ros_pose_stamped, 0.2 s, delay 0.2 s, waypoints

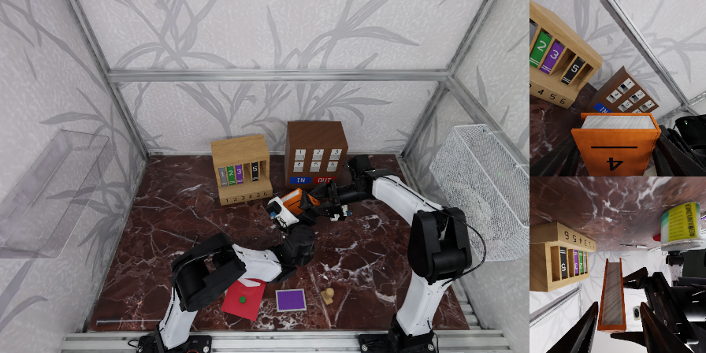R 366 -90 173, -2 92 -40, -100 -1 4, 56. L 366 -36 190, 100 1 0, 1 -71 71, 79. Camera -119 59 889, 64 0 -77, -1 -100 0
right_pose: {position: {x: 0.3663, y: -0.0898, z: 0.1727}, orientation: {x: -0.586, y: 0.597, z: 0.401, w: 0.374}}
right_gripper: {position: 0.0558}
left_pose: {position: {x: 0.3660, y: -0.0363, z: 0.1902}, orientation: {x: 0.652, y: 0.273, z: 0.654, w: 0.269}}
left_gripper: {position: 0.0793}

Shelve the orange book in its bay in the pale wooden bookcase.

right_pose: {position: {x: 0.3711, y: -0.0905, z: 0.1714}, orientation: {x: -0.595, y: 0.594, z: 0.384, w: 0.381}}
right_gripper: {position: 0.0557}
left_pose: {position: {x: 0.3661, y: -0.0364, z: 0.1896}, orientation: {x: 0.653, y: 0.275, z: 0.652, w: 0.270}}
left_gripper: {position: 0.0384}
